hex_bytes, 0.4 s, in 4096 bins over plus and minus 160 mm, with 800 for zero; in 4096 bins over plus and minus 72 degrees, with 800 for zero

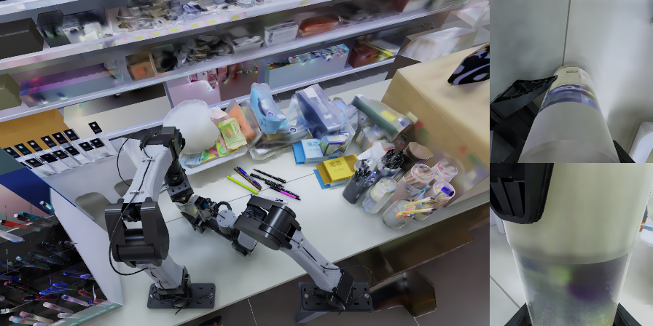R -219 864 405, -85 2 52, 52 1 85, 58. L -228 778 413, -1 100 -3, -46 3 89, 63. Camera 908, -2 83 56, 100 3 0

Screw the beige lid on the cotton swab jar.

8108147FD7F180781098D80180A8788008008008B6
